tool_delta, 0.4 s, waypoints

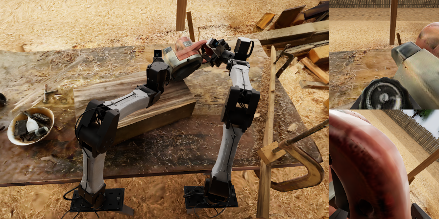R 214 613 752, -62 23 75, 58 -52 63, 79. L -33 612 647, 2 22 97, 100 2 -2, 50. Camera 826, -1 84 54, 100 1 0

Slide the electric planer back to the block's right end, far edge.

R499498501501501499499 L498501503500500500489
